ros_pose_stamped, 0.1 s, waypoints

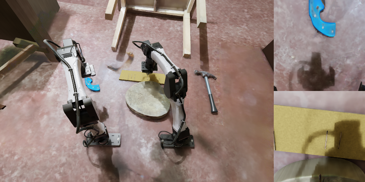R 423 -44 106, 7 3 -100, 2 -100 -3, 1. L 287 325 243, 21 9 -97, 34 -94 -1, 90. Camera -162 40 915, 48 -1 -88, 2 -100 2
right_pose: {position: {x: 0.4225, y: -0.0442, z: 0.1057}, orientation: {x: -0.999, y: -0.008, z: -0.035, w: 0.013}}
right_gripper: {position: 0.0013}
left_pose: {position: {x: 0.2866, y: 0.3250, z: 0.2426}, orientation: {x: -0.978, y: -0.173, z: -0.112, w: 0.025}}
left_gripper: {position: 0.0905}

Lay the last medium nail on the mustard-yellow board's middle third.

right_pose: {position: {x: 0.4453, y: -0.0310, z: 0.0725}, orientation: {x: -1.000, y: -0.019, z: -0.017, w: -0.002}}
right_gripper: {position: 0.0000}
left_pose: {position: {x: 0.2872, y: 0.3249, z: 0.2427}, orientation: {x: -0.978, y: -0.172, z: -0.113, w: 0.024}}
left_gripper: {position: 0.0915}
